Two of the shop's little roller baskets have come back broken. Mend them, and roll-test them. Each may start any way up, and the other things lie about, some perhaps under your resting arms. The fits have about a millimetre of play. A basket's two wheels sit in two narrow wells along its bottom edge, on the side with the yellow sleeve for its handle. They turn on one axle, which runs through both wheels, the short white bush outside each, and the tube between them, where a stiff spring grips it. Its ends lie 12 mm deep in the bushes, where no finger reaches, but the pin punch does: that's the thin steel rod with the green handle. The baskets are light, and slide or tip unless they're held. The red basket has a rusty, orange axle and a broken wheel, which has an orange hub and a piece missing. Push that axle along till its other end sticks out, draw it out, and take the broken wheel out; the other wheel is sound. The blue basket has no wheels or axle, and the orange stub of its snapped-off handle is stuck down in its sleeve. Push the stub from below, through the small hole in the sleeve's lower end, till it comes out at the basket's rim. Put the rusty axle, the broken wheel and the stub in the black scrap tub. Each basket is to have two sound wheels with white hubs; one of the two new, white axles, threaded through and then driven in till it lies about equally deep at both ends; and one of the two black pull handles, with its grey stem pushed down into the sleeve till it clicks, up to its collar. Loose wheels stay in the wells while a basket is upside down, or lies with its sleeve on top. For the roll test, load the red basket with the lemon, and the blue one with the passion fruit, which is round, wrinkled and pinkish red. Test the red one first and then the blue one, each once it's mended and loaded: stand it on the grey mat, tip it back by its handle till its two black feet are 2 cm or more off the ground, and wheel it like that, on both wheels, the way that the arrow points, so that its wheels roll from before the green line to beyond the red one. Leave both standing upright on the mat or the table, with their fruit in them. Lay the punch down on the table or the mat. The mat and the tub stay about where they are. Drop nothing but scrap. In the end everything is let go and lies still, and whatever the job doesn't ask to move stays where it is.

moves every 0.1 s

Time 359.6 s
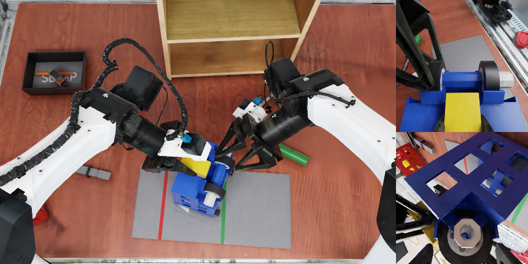C568 R513680308427558464567570476063 L499678305574562474466501406030

R504500499
R503501500
R503501501
R510494501
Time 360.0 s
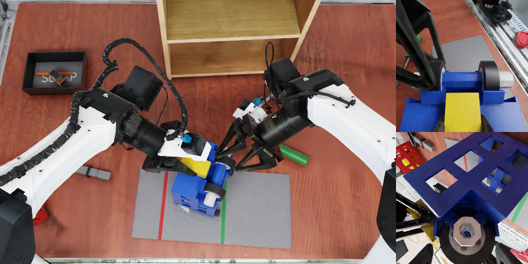C568 R514680308427558464567570476063 L499678305574562474466501406030

R517487501
R528476502501502498500
R536466505503502497500
R529471510507505491500
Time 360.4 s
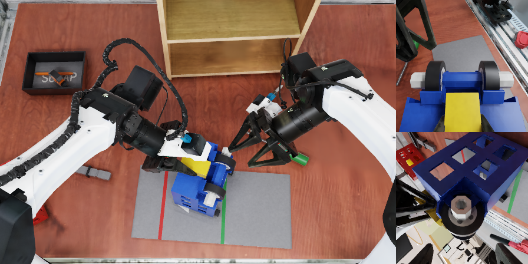C568 R520676309426557465567569473063 L499678305574562474466501406030

R520483512509507485500
R512497515510510480500
R509505520511512478500
R508508526513514477471
